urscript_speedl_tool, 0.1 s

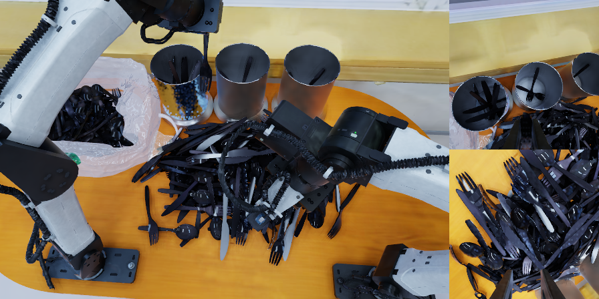R 100 562 227, -18 97 16, -68 -24 69, 26. L -41 384 488, 26 73 64, 96 -9 -28, 11. Camera 711, -2 87 49, 100 2 0

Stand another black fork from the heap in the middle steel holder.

speedl(in_tool([0.032, -0.084, 0.060, 0.21, -0.19, -0.40]), a=5) # right
rq_move(186) # right
speedl(in_tool([0.079, 0.068, 0.091, -0.13, 0.26, 0.33]), a=5) # left
rq_move(255) # left
